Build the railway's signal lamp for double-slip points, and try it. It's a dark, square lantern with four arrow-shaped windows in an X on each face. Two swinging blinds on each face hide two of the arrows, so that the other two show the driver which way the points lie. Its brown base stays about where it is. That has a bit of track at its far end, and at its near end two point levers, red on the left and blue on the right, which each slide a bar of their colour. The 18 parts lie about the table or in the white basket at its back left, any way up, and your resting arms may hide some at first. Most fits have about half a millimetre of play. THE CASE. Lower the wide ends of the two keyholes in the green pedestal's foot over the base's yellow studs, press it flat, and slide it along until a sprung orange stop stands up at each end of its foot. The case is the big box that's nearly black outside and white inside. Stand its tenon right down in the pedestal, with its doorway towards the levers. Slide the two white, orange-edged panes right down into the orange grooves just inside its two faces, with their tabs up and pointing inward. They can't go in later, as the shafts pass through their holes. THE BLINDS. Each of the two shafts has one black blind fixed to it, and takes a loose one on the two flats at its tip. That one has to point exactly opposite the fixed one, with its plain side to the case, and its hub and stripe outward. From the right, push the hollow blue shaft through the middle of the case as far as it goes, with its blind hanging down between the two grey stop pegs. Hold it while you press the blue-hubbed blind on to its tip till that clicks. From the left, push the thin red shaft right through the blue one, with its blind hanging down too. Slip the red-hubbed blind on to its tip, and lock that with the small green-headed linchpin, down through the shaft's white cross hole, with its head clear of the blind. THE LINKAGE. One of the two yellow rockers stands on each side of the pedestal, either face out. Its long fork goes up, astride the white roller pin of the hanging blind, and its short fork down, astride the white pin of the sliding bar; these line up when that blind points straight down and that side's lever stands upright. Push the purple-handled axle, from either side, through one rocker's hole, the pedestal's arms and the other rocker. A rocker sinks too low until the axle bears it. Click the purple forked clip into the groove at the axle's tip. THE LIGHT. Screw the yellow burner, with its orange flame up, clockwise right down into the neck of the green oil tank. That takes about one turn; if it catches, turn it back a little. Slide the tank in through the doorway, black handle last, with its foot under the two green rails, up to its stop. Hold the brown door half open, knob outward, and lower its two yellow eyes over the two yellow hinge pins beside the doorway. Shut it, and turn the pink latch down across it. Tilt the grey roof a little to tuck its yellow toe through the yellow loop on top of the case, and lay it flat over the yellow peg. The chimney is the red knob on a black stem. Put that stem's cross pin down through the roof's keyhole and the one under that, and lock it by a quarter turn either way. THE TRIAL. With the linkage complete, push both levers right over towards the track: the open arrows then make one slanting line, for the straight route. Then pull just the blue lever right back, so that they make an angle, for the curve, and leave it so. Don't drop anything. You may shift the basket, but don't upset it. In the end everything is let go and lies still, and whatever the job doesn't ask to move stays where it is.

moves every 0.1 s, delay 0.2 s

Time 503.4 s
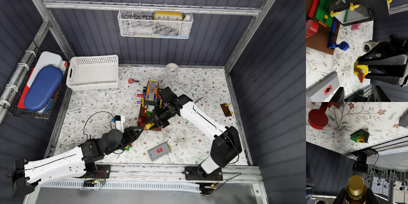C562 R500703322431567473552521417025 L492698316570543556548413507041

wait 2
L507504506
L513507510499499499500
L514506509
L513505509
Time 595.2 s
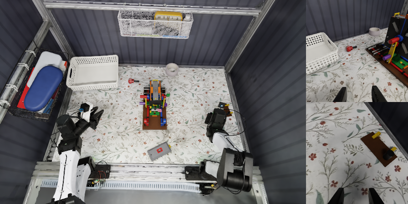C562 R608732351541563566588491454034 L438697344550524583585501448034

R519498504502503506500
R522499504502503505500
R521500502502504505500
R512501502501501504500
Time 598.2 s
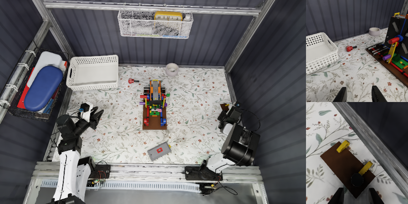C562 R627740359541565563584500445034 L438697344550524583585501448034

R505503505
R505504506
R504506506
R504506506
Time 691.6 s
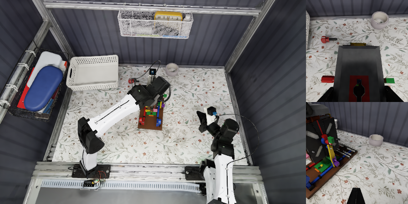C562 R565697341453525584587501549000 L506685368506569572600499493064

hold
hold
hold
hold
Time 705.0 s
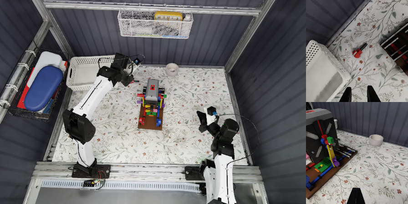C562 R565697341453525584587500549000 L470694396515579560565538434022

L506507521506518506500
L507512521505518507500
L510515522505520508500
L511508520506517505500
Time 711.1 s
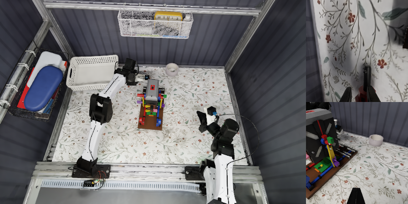C562 R565697341453525584587500549000 L477738423519584551498552415022

L502519502
L502518502
L502520501
L501520501
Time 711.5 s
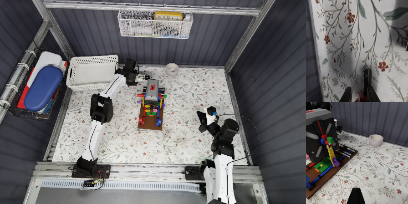C562 R565697341453525584587500549000 L477738423519584551498552415022

L501518499497500500500
L501512498
L501510498
L500505499
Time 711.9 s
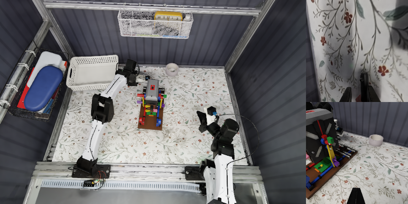C562 R565697341453525584587500549000 L478742424519585549498551414022

hold
L500497500
L500496500
L500496500
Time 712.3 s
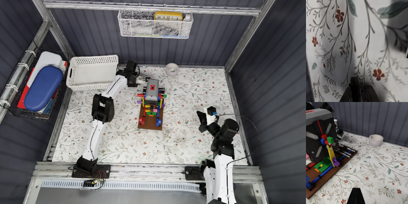C562 R565697341453525584587500549000 L478744423519585548498550413022

L500496500
L500497500
L500497500
L500497500
L500497500
L500497500
L500497500
L500497500
L500497500
L500497500
L500497500
L499497503500493500500
L498497506500485499500
L497497507500485500500
L497504504499489501500
L498519498496494502500
L497526495495497503500
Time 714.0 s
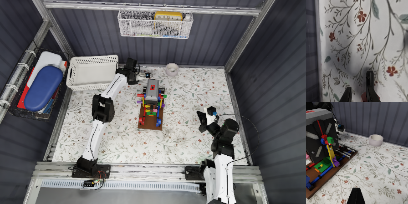C562 R565697341453525584587500549000 L478736427517582554510553416022

L497525496496498504500
L498522497497499504500
L498520497497499503500
L500515497497500502500
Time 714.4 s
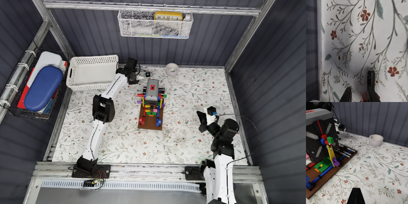C562 R565697341453525584587500549000 L477739426515584553511552415022

L499512498
L499511498
L498511497
L498511497
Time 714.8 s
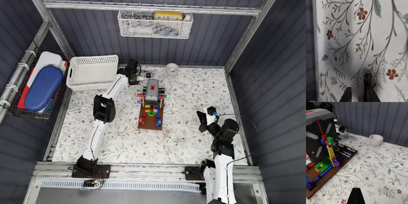C562 R565697341453525584587500549000 L478740426514584553511552415022

L498510497
L498510497
L498510496497500501500
L498499498
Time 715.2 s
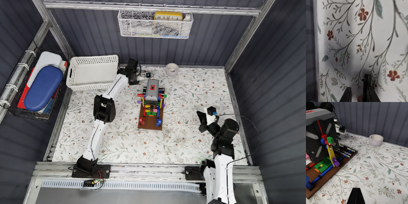C562 R565697341453525584587500549000 L477743425513585551510550414022

L499493500
L499493500
L499493500
L499493500
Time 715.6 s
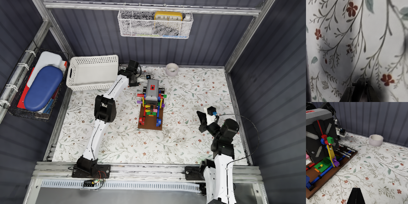C562 R565697341453525584587500549000 L477744425513586550510549414022

L499493500
L499493500
L499493500
L499493500
L499493500
L499493500
L496486495501502500500
L494479489501504500500
L494473484501507501500
L496466481501509501500
L498459484502511499500
L499452486504511498500
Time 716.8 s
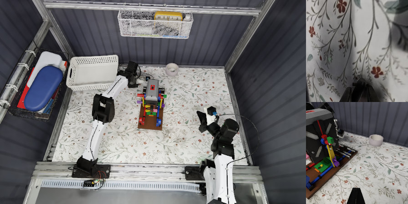C562 R565697341453525584587500549000 L475744419512588546504546411022

L501452494506509497500
L502454501507506496500
L503457508509504496500
L502461508508503496500
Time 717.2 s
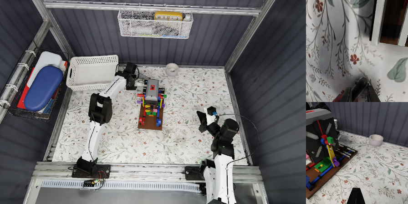C562 R565697341453525584587500549000 L475742415514589543498543410022

L502461509508502496500
L502461509508502495500
L502462509508501496500
L502467509508501496500
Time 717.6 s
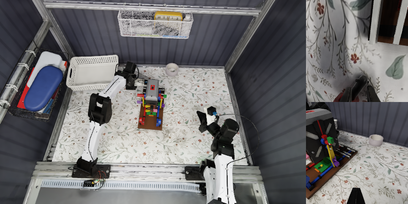C562 R565697341453525584587500549000 L475741415515589543497544410022

L502478507506501498500
L503492505503500499500
L502502503
L501506501
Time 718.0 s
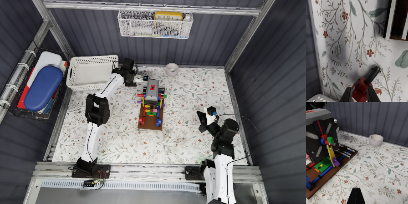C562 R565697341453525584587500549000 L475731417519585549498550413022

L500508500
L500509500
L500509500
L500509499
L500509499
L500509499
L500509499
L500508499
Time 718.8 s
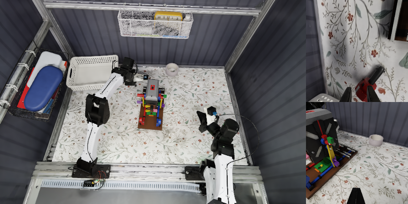C562 R565697341453525584587500549000 L475730417519585550498551414022

L500506499
L499502499
hold
hold
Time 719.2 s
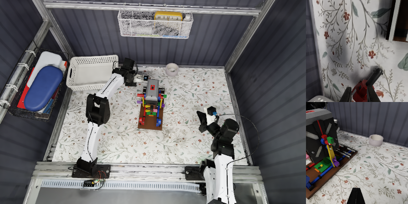C562 R565697341453525584587500549000 L475732417519585548498550413022

hold
L502499499502496503500
L504499499505491506500
L503500500507487508500
L506497501508485509500
L504489504508488506500
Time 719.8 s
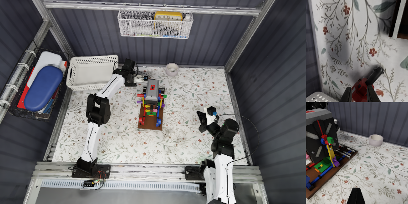C562 R565697341453525584587500549000 L475735417511586550501551414022

L499486506507492503500
L496489505505495501500
L496490505504497500500
L497491504503498500500
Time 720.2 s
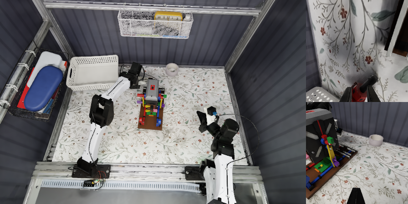C562 R565697341453525584587500549000 L478735416503583555505555417022

L497491502
L498492502
L499493501
L499493501
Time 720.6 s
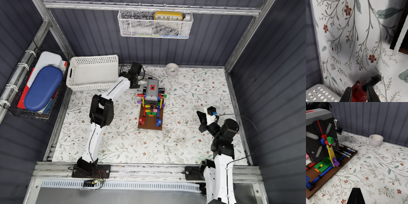C562 R565697341453525584587500549000 L477735417502583556506556417022

L499493501
L499494500
L499494500
L499494500
L499495501
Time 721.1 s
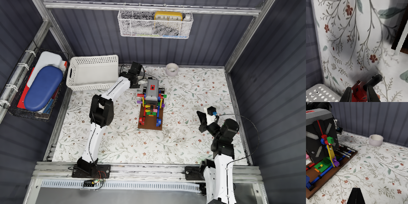C562 R565697341453525584587500549000 L477734417502582557506556418022

L500498500
hold
hold
hold
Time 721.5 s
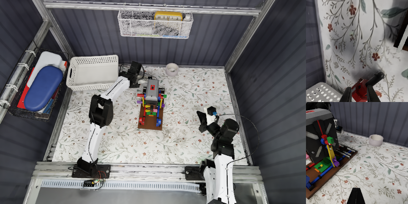C562 R565697341453525584587500549000 L477733417502582557506557418022

L494496489501496493500
L487491477503492486500
L482483469504489480500
L486472474509488476500
L491468479511489473500
L494474476511490472500
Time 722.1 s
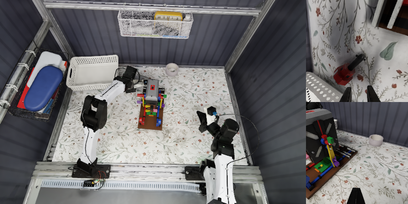C562 R565697341453525584587500549000 L469731406505582556521554419022

L495479474509491472500
L494480473509491473500
L500483486507494479500
L499481485507494479500
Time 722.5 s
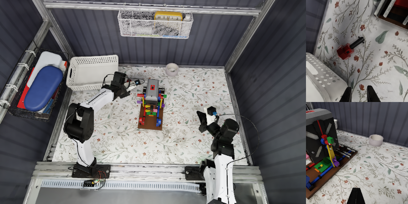C562 R565697341453525584587500549000 L462724393517575564546552427022

L497481482507494478500
L496489481505496482500
L495484480506496481500
L495481480507496479500
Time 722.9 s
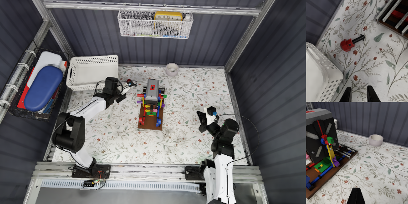C562 R565697341453525584587500549000 L459720386524569568558546433022

L496487479505497482500
L495483478506498481500
L495481477507498480500
L495486477505499482500
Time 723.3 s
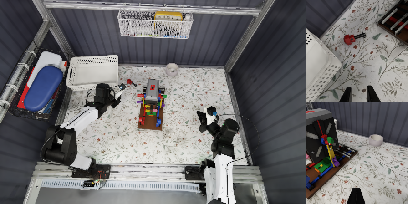C562 R565697341453525584587500549000 L455715379530561574570539440022

L494483475505499482500
L494482474506500481500
L494485473505500482500
L493484471505501482500
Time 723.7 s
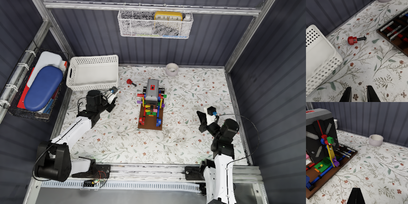C562 R565697341453525584587500549000 L449710369536551578578529445022

L494483470505502482500
L493485469505502482500
L494485469504503483500
L496488472502504484500
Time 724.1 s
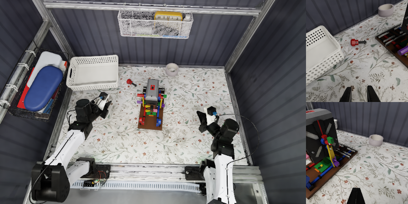C562 R565697341453525584587500549000 L442703358540537584585518451022

L498492475501505486500
L501498478499506488500
L504504483497506491500
L505505486496506492500
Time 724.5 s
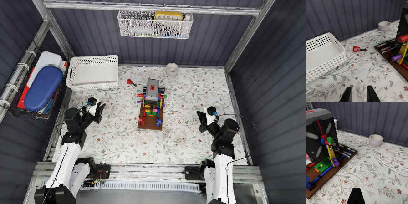C562 R565697341453525584587500549000 L438698351543527586588511453022

L504505488496506493500
L503505489496505494500
L503505490496505495500
L504506490497505495500
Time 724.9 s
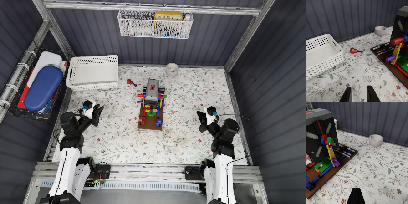C562 R565697341453525584587500549000 L437696347546524586587506452022

L503506491497504495500
L502506491497504495500
L503505494497504496500
L504506496496504497500
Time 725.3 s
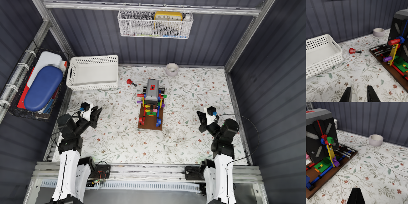C562 R565697341453525584587500549000 L437696345547522586587504451022

L506507498496504497500
L505507499496504498500
L504507500497503498500
L504507500497503498500
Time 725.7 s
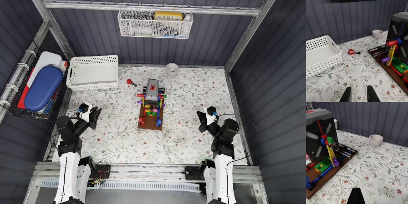C562 R565697341453525584587500549000 L437695344548521585587503451022

L503505500498502499500
L502504500
L502503500
L501502500
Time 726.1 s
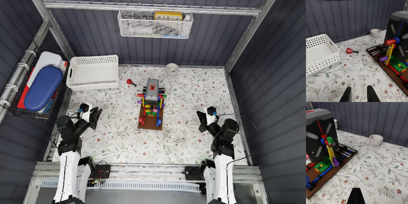C562 R565697341453525584587500549000 L437696344549522584586501449022

hold
hold
hold
L499508513497495497500
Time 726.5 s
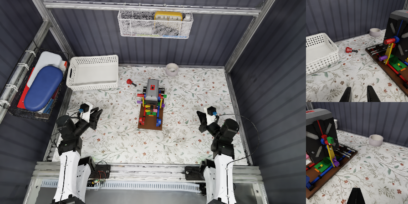C562 R565697341453525584587500549000 L437697344550523584586500449022

L498517525493489495500
L496517527493488495500
L491516532493482494500
L485512537495479494500
L486507534498480495500
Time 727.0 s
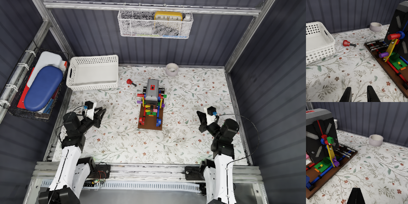C562 R565697341453525584587500549000 L439707351545533583589488456022

L485508536497479495500
L484506539497477495500
L486501536499480495500
L485500540499478495500
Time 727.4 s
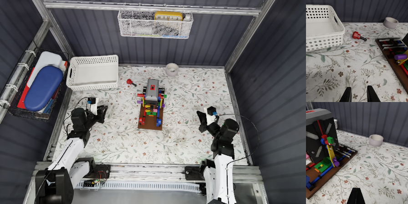C562 R565697341453525584587500549000 L439715358536541584593480470022

L484497544500477494500
L487495540501480495500
L487499541500479494500
L488501542499478494500
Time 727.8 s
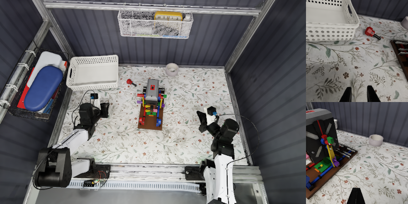C562 R565697341453525584587500549000 L438723368522549584596473490022

L491500539499480494500
L493503540498479494500
L495504540496478493500
L497504537497481494500
